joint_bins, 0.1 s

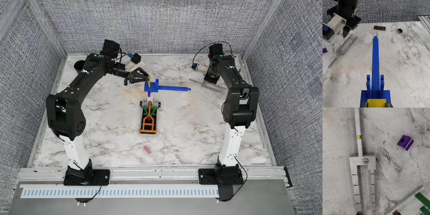R joints 3 121 103 -50 7 -65, 500 -305 100, 38 -12 -92, 83 -38 40, 28. L joints -16 112 101 -50 65 58, 378 34 253, -6 -93 -36, -100 6 -1, 15. Camera -144 -15 923, 48 -2 -87, -1 -100 2

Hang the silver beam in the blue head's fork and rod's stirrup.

128 127 127 128 128 128 78 128 128 128 128 128 128 0
